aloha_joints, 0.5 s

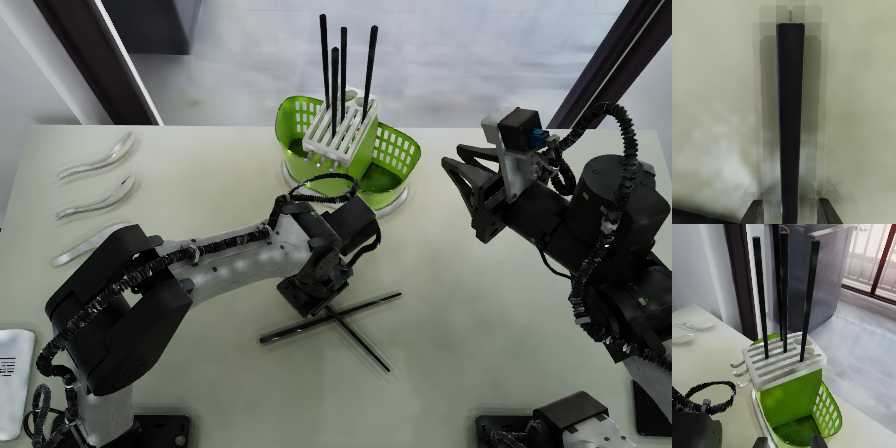R joints 21 53 50 -12 -19 -6, 294 -142 321, 74 62 -25, 65 -76 1, 21. L joints -51 114 75 -50 4 -95, 215 23 16, -5 -5 -100, 69 -72 0, 27. Camera -21 2 840, 41 -1 -91, 0 -100 1
[-0.893, 1.994, 1.304, -0.869, 0.073, -1.654, 0.29, 0.361, 0.927, 0.865, -0.211, -0.329, -0.099, 0.22]

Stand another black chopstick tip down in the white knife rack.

[-0.892, 2.007, 1.305, -0.867, 0.076, -1.654, 0.30, 0.361, 0.927, 0.865, -0.211, -0.329, -0.099, 0.22]
